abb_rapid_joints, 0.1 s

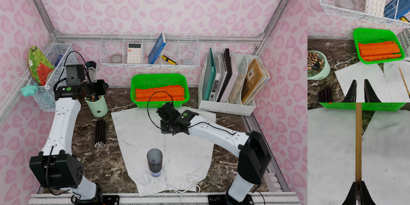R joints 46 99 81 -45 16 38, 322 -29 140, 49 13 -86, 11 -99 -9, 9. L joints 4 89 96 -45 22 -4, 439 273 320, 75 -32 -58, -18 -94 28, 14. Camera -128 40 876, 64 0 -77, 0 -100 -1
T_ROB_R: MoveAbsJ [46.5,99.1,81.3,-45.2,15.8,38.0], vmax, fine, tool0;
T_ROB_R: g_MoveTo 8.7;
T_ROB_L: MoveAbsJ [4.2,89.2,96.3,-45.1,22.1,-4.2], vmax, fine, tool0;
T_ROB_L: g_MoveTo 13.9;

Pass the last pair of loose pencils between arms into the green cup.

T_ROB_R: MoveAbsJ [45.7,91.2,73.6,-30.7,12.5,20.4], vmax, fine, tool0;
T_ROB_R: g_MoveTo 0.0;
T_ROB_L: MoveAbsJ [1.9,88.8,97.2,-50.4,37.1,-10.6], vmax, fine, tool0;
T_ROB_L: g_MoveTo 22.7;
